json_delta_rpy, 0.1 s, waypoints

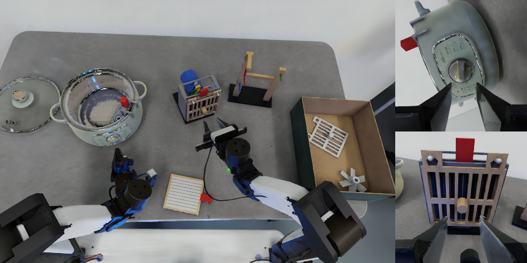R 395 -94 116, 90 36 -26, 37 -93 -1, 37. L 290 196 91, 92 36 -18, -28 23 -93, 29. Camera 15 -4 852, 42 -6 -90, -1 -100 6

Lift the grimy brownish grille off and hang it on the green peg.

{"right": {"position": {"x": 3.4, "y": 2.8, "z": -2.9}, "rotation": {"roll": -0.2, "pitch": -0.1, "yaw": 0.4}, "grip": 0.41}, "left": {"position": {"x": 0.2, "y": -0.2, "z": 0.3}, "rotation": {"roll": -0.2, "pitch": 0.0, "yaw": 0.4}, "grip": 0.34}}
